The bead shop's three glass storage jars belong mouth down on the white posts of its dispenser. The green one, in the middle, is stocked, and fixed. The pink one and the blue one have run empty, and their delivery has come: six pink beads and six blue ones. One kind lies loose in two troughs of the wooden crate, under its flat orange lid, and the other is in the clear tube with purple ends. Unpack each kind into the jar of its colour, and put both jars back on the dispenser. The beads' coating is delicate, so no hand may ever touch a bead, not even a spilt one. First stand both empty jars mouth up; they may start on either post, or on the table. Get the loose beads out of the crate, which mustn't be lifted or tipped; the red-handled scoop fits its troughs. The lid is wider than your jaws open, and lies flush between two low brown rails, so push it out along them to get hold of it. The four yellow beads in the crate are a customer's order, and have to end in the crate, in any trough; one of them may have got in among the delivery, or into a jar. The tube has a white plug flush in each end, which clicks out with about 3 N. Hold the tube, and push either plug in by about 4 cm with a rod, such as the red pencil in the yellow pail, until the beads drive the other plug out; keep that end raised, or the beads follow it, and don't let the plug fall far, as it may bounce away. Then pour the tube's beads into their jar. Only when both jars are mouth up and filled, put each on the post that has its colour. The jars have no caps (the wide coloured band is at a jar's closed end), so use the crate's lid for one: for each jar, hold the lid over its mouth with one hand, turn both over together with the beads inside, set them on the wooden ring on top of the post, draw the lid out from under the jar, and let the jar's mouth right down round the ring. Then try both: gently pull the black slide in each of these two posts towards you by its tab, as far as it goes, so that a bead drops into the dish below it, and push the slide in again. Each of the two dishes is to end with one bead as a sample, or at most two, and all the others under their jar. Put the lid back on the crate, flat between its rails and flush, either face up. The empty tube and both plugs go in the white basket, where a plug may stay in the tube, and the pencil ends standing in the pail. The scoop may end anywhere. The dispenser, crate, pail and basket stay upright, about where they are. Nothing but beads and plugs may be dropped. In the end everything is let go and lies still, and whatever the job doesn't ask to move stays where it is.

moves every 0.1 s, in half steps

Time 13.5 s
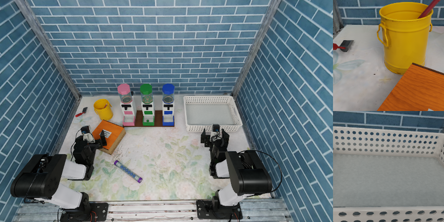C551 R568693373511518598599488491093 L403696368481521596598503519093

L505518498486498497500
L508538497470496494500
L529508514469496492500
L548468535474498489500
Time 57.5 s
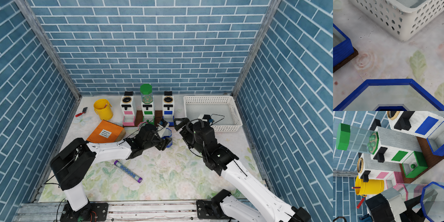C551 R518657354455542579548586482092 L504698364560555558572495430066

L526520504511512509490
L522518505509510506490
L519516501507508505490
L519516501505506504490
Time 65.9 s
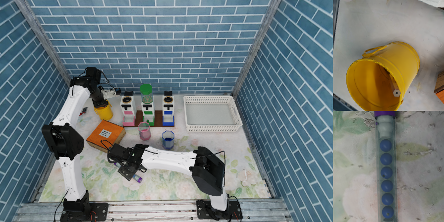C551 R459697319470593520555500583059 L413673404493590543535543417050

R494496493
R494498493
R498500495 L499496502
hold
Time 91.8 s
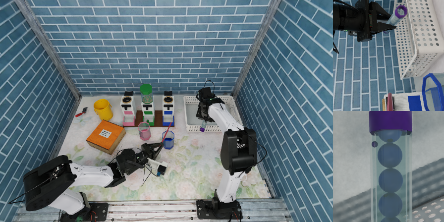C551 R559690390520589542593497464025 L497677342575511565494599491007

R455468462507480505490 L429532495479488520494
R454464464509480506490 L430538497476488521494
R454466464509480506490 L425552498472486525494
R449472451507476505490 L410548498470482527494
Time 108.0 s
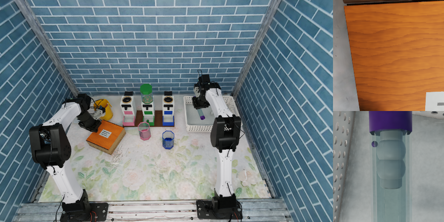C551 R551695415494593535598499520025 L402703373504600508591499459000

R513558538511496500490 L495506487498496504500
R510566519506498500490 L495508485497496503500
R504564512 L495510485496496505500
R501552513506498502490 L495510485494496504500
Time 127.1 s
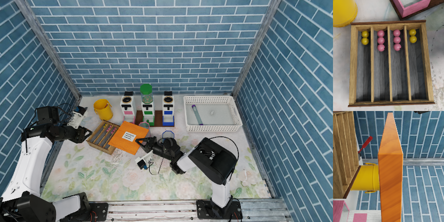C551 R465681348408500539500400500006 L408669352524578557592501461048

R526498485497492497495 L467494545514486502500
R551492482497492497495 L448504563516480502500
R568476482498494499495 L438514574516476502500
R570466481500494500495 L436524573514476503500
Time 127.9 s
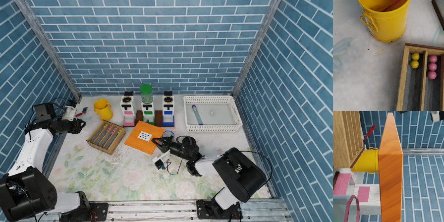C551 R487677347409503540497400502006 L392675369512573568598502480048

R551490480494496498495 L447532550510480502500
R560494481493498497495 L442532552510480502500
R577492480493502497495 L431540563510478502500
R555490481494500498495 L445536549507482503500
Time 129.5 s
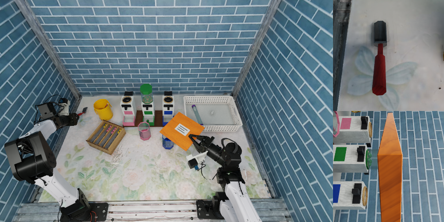C551 R529661344423500564499400499006 L368693392497568573600498505048

R518500492496504500495 L479508515505494504500
R514500493 L484504513502494505500
R513496495497502501495 L487504512502496505500
R513492495500504500495 L487504510502496505500
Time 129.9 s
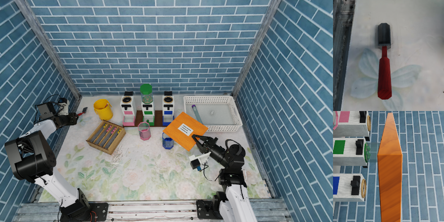C551 R532660343426499567499400498006 L366693393496568574600499506048

R512490496 L490506509
R514490497500504500495 L490506509
R514490497 L491506507
R508488497475502524495 L494504504
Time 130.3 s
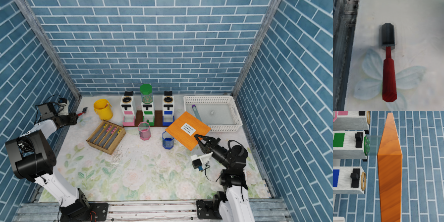C551 R535660343428499569500400499006 L365694393494567574600500508048

R502488496449498551495
R497488497428498570495
R497488497417498581495
R499488497411498585495 L503502499
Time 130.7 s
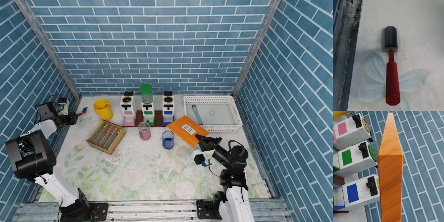C551 R535660343428500569530410531006 L364694394493567574600501508048

R499488497410498589495 L503502499
R497486497407496590495 L503504499
R499486497407498590495 L503504499
R499486497407498592495 L503504499
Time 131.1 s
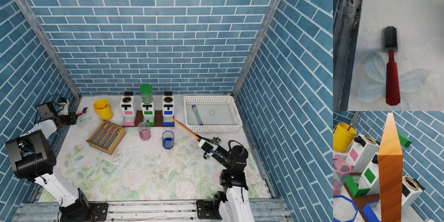C551 R535660343428500569560451563006 L364694394493566574600501508048

R499486497407498592495 L503502499
R498484499407498592495 L501504498
R498486499409498590495 L501502498
R500486500409498590495
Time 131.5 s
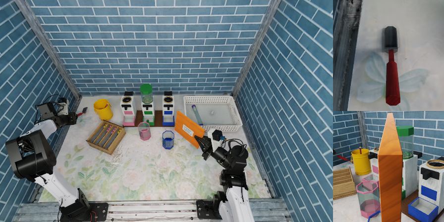C551 R535660343428500569569513572006 L364694394493567574600501508048

R500484500409498590495 L503502499
R500484500409498590495
R498484499410498589495
R499484497410498589495
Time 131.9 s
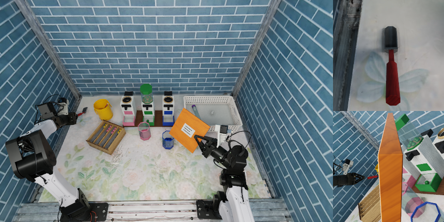C551 R536660343428500569550569552006 L364694394493567574600501508048

R500484500410498589495
R500484500410498589495
R500484500410498589495
R499482497437498565495
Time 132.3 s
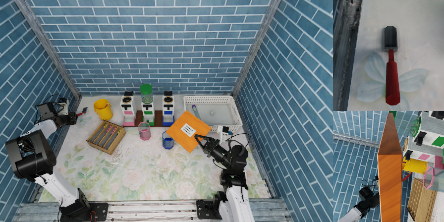C551 R536661344428501569513598513006 L365694394493567574600501508048

R499482497464498540495
R499482497485498520495
R499482497496498509495
R499482497
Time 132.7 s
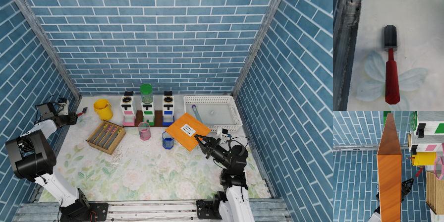C551 R536661344428501569500600499006 L365694394494567574600501508048

R500482500
R500482500507500499495
R500482500508500497495
R500486500508500497495
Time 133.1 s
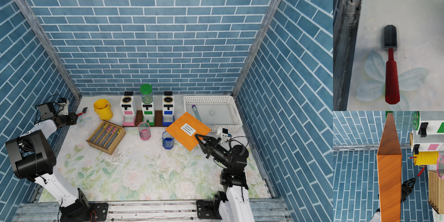C551 R536660344428500569499600499006 L365694394494567574600501508048

R500492500505500498495
hold
hold
hold
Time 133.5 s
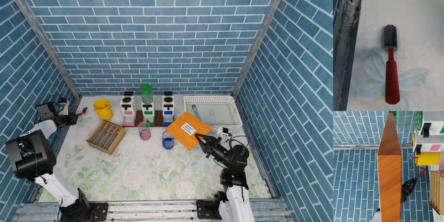C551 R536659344427499569500600501006 L365694394494567574600501508048

hold
L499502508
L496506516504498502500
L495516528
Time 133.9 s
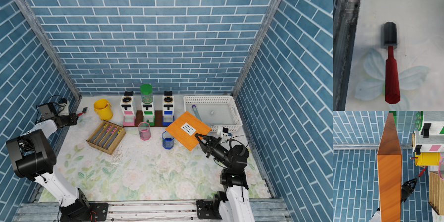C551 R536659344427499569500600502006 L364696394494568573600500508048

L494520541
L495520550506500502494
L494512552507500505494
L492504546509500506500
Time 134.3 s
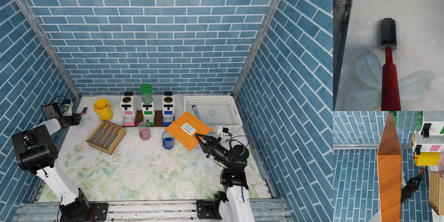C551 R536659344427499569500600502006 L365703399495569572600498508043

L493492534509498506500
L494492530509498506495
L493492527509498506495
L494494530507500505500
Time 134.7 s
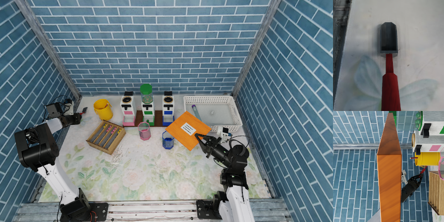C551 R536659344427499569500600502006 L364705401495569572600499508038

L495496528507500505500
L496494526507500505500
L497496524507500505500
L496496526507498505500
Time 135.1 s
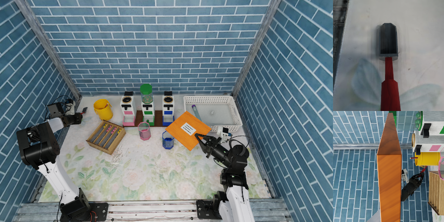C551 R536659344427499569500600502006 L364707403496569572600498508038

L495492524507498505500
L496488520507498505500
L495482517507500505500
L493482517507500505500
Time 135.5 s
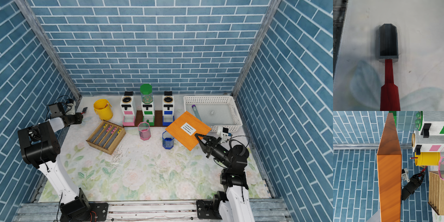C551 R536659344427499569500600502006 L364708405495569572600498508038

L496482516507500505500
L497486512505500504500
L498490510
L497492507
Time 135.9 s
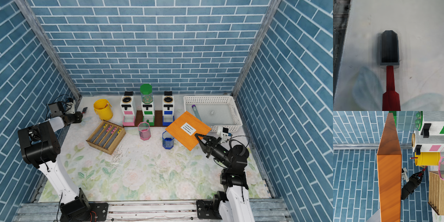C551 R536659344427499569500600502006 L364707406495568573600499508038

L498494506
hold
hold
hold
hold
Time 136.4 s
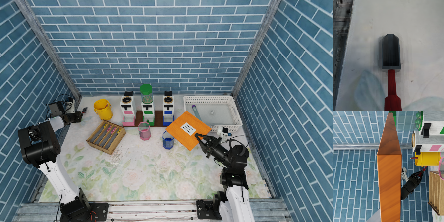C551 R536659344427499569500600502006 L364706406494567574600500508038

L500500500500500500462
L500500500500500500462
L500500500500500500484
L500500500500500500486
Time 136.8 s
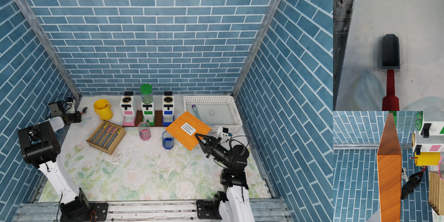C551 R536659344427499569500600502006 L364706406494567574600500508014

L500500500500500500486
L500500500500500500486
L506494491496500498490
L509488484491502496490
L518460471490506498490
L527434455489510500490
L539428432488514502490
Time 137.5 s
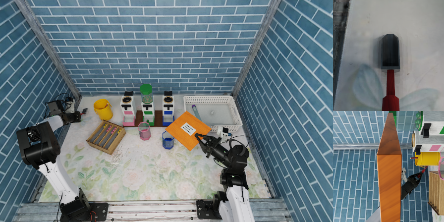C551 R536659344427499569500600502006 L365703404495570571600500507014

L546422419490516503490
L551436413491518501490
L554460405487518499490
L555476402484520498490
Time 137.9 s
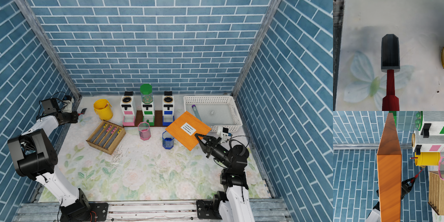C551 R536659344427499569500600502006 L370693393498572569600503500014

L555478397484520498490
L543480420488516497490
L545476421491516496490
L547478416491516496490
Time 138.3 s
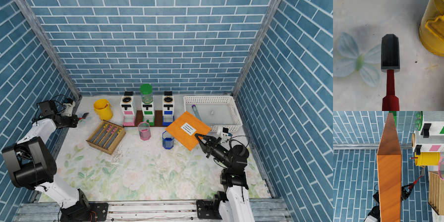C551 R536659344427499569500600502006 L376690384502576565600503493014

L553478401487516495490
L543478420491514496490
L543476420493514495490
L545482415491516494490
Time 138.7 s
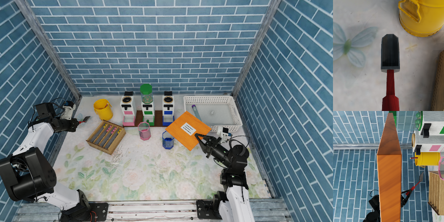C551 R536659344427499569500600502006 L381685375505577564599503488014

L553484401487518495490
L560476399491520496490
L565478403493522497490
L565488410493522495490
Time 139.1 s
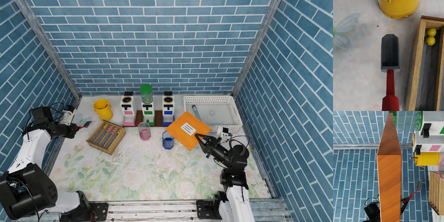C551 R536659344427499569500600502006 L388680362509579561598504480014

L565500425491522494490
L562510439492520493490
L559516446492520493490
L554514453494518493490
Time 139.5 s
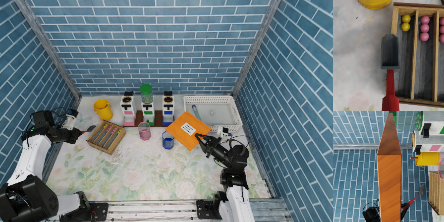C551 R536659344427499569500600502006 L393680357513580559596504473014

L545510458496516494490
L540506465496514494490
L537508468496512494490
L536510469496512494490
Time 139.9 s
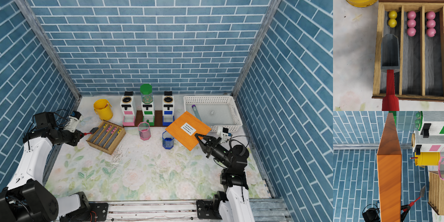C551 R536659344427499569500600502006 L397681354516580557595504468014

L537510468496512494490
L536510469496512494490
L531508472496510494490
L526508474497508492490
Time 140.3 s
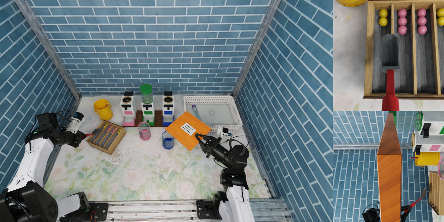C551 R536659344427499569500600502006 L400681353518581556593504464014

L521506474497506492490
L521506476497506492490
L519506475498504495490
L519506475498504495490
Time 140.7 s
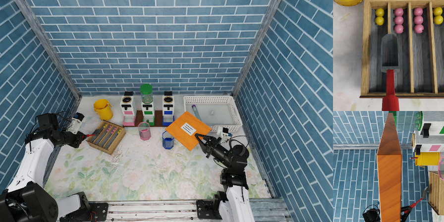C551 R536659344427499569500600502006 L401682352519581555593503464014

L515504480498504495490
L511500489
L506502496
hold
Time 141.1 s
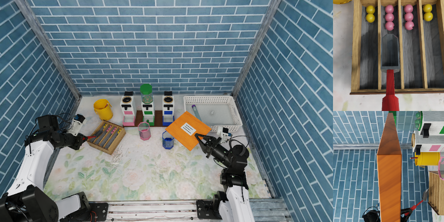C551 R536659344427499569500600502006 L402682350522581555592501462014

hold
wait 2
L495506507501496503490
L492510514503494503490
L494526519502494505490
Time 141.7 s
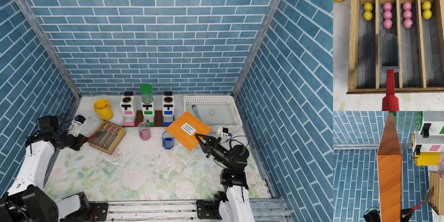C551 R536659344427499569500600502006 L403683349522581554592500462014

L496538526502496505490
L498546525502496505490
L497548524503496503490
L492536525508494501490
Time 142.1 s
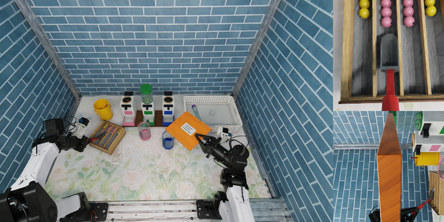C551 R536659344427499569500600502006 L404690351522581554592501461014

L494532519510496497490
L492524519512494496490
L493522517513494495490
L498522514509494493490
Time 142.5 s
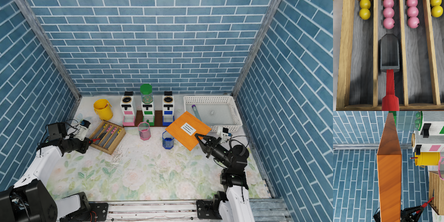C551 R536659344427499569500600502006 L404694353523578559592502462014

L500522515507494494490
L503516519502494496490
L505514524499494497490
L505512530496494498490
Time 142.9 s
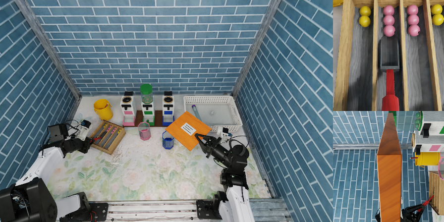C551 R536659344427499569500600502006 L405695355524575561593501462014

L506512533496494500490
L506510533496494500490
L505510530496494500490
L506510528496496500490
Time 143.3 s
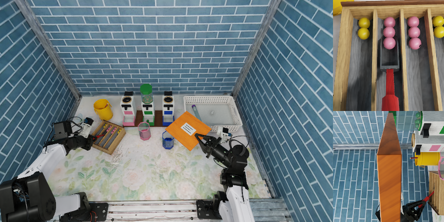C551 R536659344427499569500600502006 L407696359524574562593501462014

L506510528494496500490
L505508524493496501490
L503508519493496501490
L500510511493496501490
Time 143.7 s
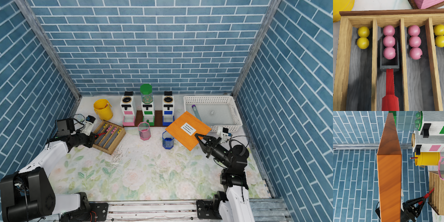C551 R536659344427499569500600502006 L408696362524575562593501462014

L500510506494496500490
L500504511501498498490
L500498517508498497490
L498498514515500495490
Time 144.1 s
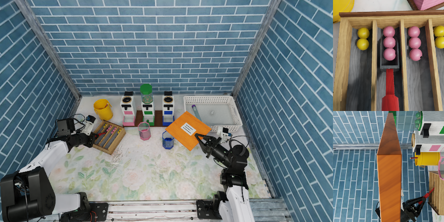C551 R536659344427499569500600502006 L408696363525574562592501462014

L497498512520500493490
L498500506523500490490
L498496499526500489490
L499500491522500488490
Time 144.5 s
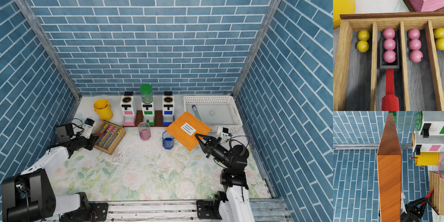C551 R536659344427499569500600502006 L408698362527568568592502462014

L502504486519500486490
L500492483514500486490
L501478481510500485490
L502452486512500487490
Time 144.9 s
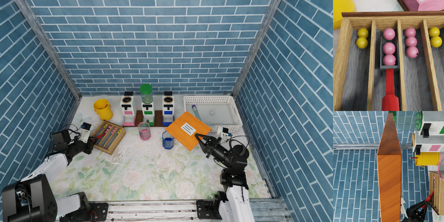C551 R536659344427499569500600502006 L407698359530561573593500463014

L497430492515500491490
L496432498515500495490
L494438504512500496490
L492456510510498497490
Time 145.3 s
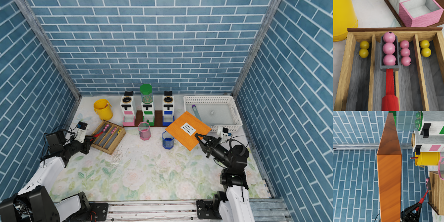C551 R536659344427499569500600502006 L407691357532556576593499462014

L491468511507498499490
L494474510507498499490
L493474512506498500490
L490474513506496500490
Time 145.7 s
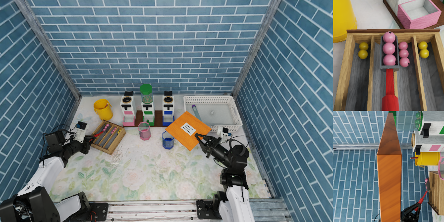C551 R536659344427499569500600502006 L407690356533556576592498462014

L490474513506496500490
L491476511506496500490
L493484508506498500490
L496490505
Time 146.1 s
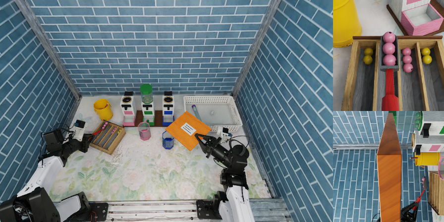C551 R536659344427499569500600502006 L407688357532554578593499463014

L498494506
L498496504
L498496504
L498496504
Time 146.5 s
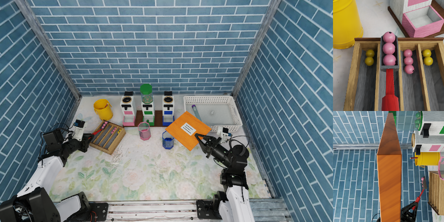C551 R536659344427499569500600502006 L406687358531554578593499463014

L499498502
hold
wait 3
L505502498496496500490
L510504496494492500490
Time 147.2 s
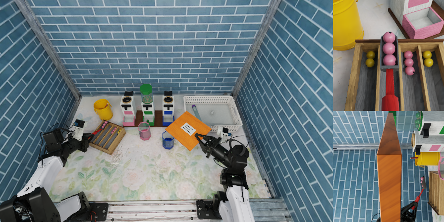C551 R536659344427499569500600502006 L406687358531553579593499464014

L534500490494492500490
L556498484494494500490
L574500478494498500490
L576512473490496498490
